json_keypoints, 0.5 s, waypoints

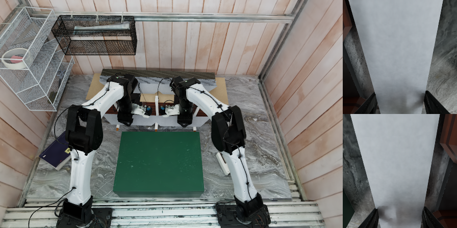R 413 -95 56, 1 0 -100, 100 -7 1, 59. L 425 170 54, -1 0 -100, -100 7 1, 59. Camera -123 -11 898, 56 -2 -83, -2 -100 1
{"right": {"points": [411.0, -94.8, 176.4, 373.3, -91.9, 55.9, 452.1, -97.5, 57.0]}, "left": {"points": [425.9, 169.8, 174.1, 385.8, 172.8, 54.3, 464.5, 167.2, 53.9]}}

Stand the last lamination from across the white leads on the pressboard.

{"right": {"points": [353.6, -88.2, 250.5, 392.3, -90.0, 131.9, 448.8, -96.2, 170.1]}, "left": {"points": [371.1, 174.9, 252.1, 407.4, 172.9, 132.7, 465.1, 169.6, 170.1]}}
